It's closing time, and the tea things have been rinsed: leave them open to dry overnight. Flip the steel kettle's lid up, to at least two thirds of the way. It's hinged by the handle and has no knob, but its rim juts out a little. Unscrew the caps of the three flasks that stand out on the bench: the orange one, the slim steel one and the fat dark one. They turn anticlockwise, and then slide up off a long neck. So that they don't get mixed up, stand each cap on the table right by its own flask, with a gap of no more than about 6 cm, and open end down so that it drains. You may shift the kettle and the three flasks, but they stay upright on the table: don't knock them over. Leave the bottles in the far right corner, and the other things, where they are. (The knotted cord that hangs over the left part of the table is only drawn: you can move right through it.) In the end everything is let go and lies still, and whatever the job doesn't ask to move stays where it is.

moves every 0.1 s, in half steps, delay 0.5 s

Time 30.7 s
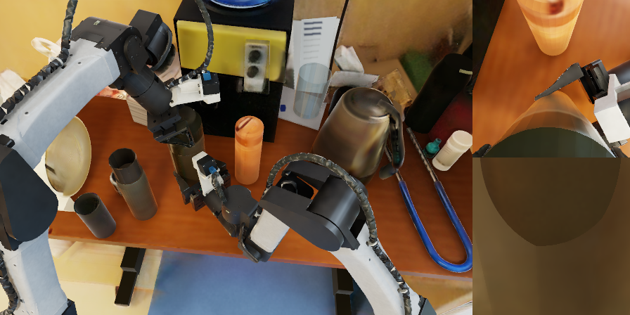C553 R476659367439497579579499561076 L480629365544589512523501403076

R504528499493502493490 L490494504500384500490
R504528499493502493490 L490492501500398500490
R504528499493502493490 L490492501500408500490
R504528502493502493490 L494480500500438500490
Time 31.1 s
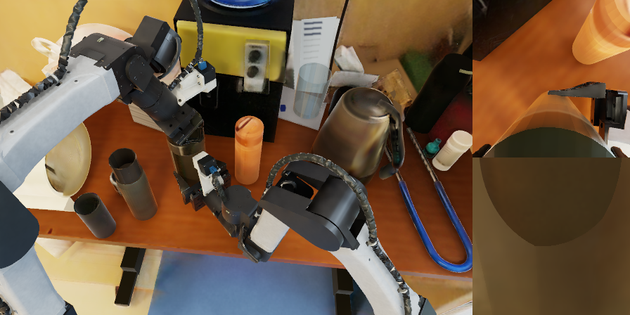C553 R476659367439497579579500561076 L479629367529590533574501433076

R504526502493502493490 L500476500499460501490
R504526502493502493490 L501452499499478501490
R503526500493500493490 L503430500499486501490
R504526499493500493490 L504416499500490503490
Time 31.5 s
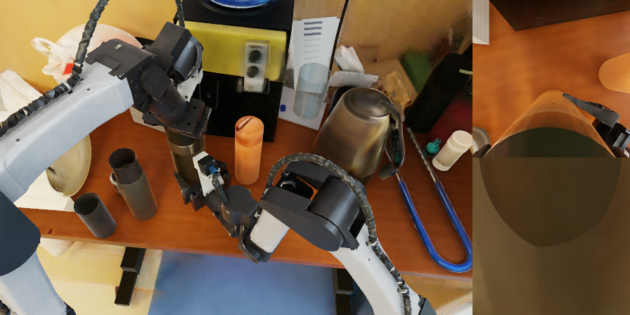C553 R476659367439497579579500561076 L478627368512590542596501471076

R504526499493500493490 L504416499498494504490
R501526499493500493490 L503440497504496504490
R500528497493500490490 L502462496510498507490
R501528499493500490490 L492496491504496513490
